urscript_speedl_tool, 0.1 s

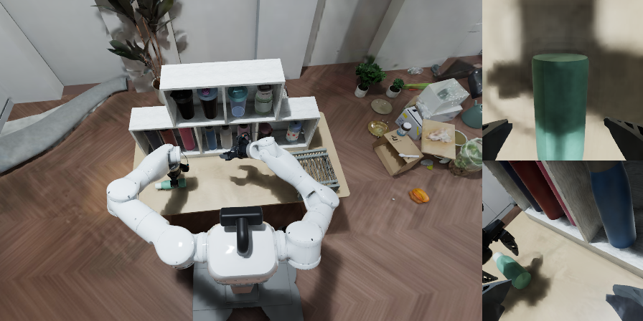R -71 1131 687, -75 58 31, 60 42 68, 78. L -351 1289 618, -10 99 -1, 15 1 -99, 71. Camera 1361, 0 87 50, 100 0 0

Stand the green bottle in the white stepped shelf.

speedl(in_tool([0.000, 0.000, 0.000, 0.00, 0.00, 0.00]), a=5) # right
rq_move(0) # right
speedl(in_tool([0.001, -0.004, 0.138, 0.00, 0.00, 0.00]), a=5) # left
rq_move(28) # left
